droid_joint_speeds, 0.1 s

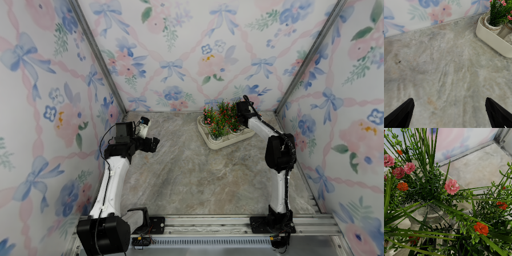R joints 12 128 107 -30 27 31, 574 -266 103, 62 -33 -71, -48 -88 -1, 22. L joints 6 67 63 -40 20 18, 339 285 234, 70 -27 -66, -35 -94 1, 94. Camera -111 79 884, 62 -1 -78, 0 -100 0

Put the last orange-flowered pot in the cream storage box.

[-0.09, -1.22, -1.06, 0.22, -0.48, -0.76, 0.74, 0.00, 0.00, 0.00, 0.00, 0.00, 0.00, 0.00]
